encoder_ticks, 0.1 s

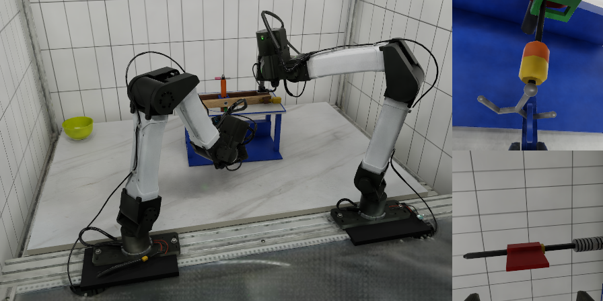R joints 46 82 66 4 60 102, 377 -124 336, 96 -24 -11, -10 5 -99, 64. L joints -55 105 41 28 -33 -42, 316 2 57, 83 -27 -49, -11 -94 33, 9. Camera -759 259 685, 85 -19 -49, -22 -98 0
2575,2982,2804,2093,2729,3203,64,1424,3237,2520,2370,1678,1567,9

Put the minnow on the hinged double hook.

2575,2982,2804,2093,2729,3203,64,1426,3238,2514,2393,1686,1568,0
